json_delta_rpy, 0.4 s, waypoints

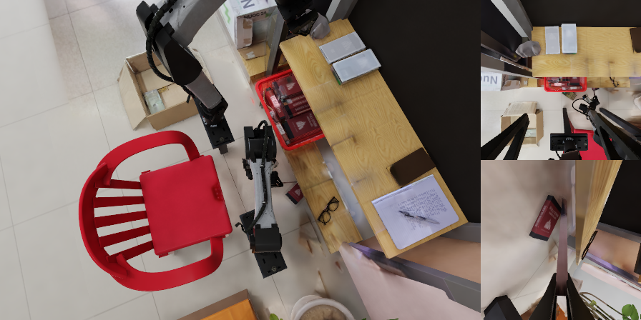R 188 -77 166, 62 -54 -57, 57 -18 80, 13. L 279 277 766, 47 -1 -88, 0 -100 1, 93. Camera -26 -98 1232, 8 19 -98, 93 -37 0

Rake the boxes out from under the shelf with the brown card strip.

{"right": {"position": {"x": 7.6, "y": -31.8, "z": 8.5}, "rotation": {"roll": -0.7, "pitch": 0.7, "yaw": -6.5}, "grip": 0.00}, "left": {"position": {"x": -0.1, "y": -0.1, "z": 0.2}}}
